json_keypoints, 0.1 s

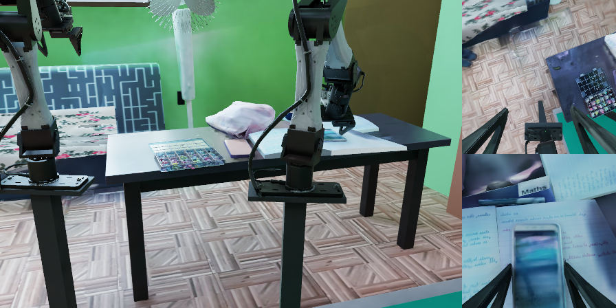R 343 -429 49, 52 8 -85, 18 -98 2, 75. L 273 355 296, 45 -2 -89, 1 -100 3, 92. Camera -906 -213 393, 95 7 -32, 7 -100 0
{"right": {"points": [280.7, -438.3, 151.0, 334.1, -382.3, 47.7, 351.3, -475.6, 49.6]}, "left": {"points": [219.2, 357.2, 402.8, 273.7, 299.2, 297.1, 272.4, 410.9, 294.1]}}

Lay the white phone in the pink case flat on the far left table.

{"right": {"points": [278.2, -434.7, 183.6, 335.1, -387.7, 80.8, 349.6, -466.3, 84.1]}}
